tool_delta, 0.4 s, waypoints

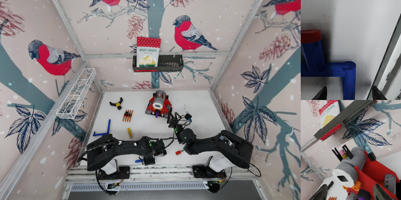R 137 670 438, -23 -14 96, 79 55 27, 60. L -26 876 206, 1 100 -1, 17 -1 -99, 58. Camera 897, -2 77 64, 100 2 0

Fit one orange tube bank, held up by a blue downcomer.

R500500500500500500501 L501499503500500499496
